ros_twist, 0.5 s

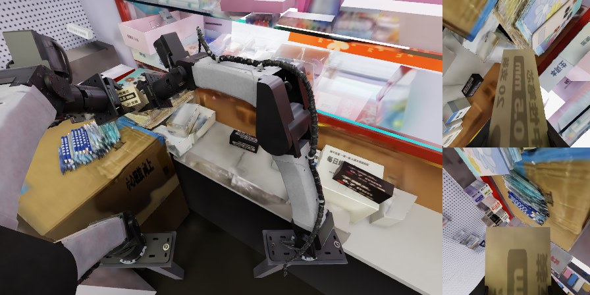R 351 245 300, 3 87 -49, -62 -37 -69, 41. L 306 251 337, 78 -26 -58, 63 36 69, 46. Camera -104 5 624, 65 -2 -76, -2 -100 1

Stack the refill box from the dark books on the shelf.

right_twist: {linear: {x: -0.016, y: -0.040, z: 0.002}, angular: {x: -0.04, y: 0.06, z: 0.04}}
right_gripper: {position: 0.072}
left_twist: {linear: {x: -0.013, y: 0.009, z: 0.001}, angular: {x: 0.11, y: 0.01, z: -0.01}}
left_gripper: {position: 0.028}
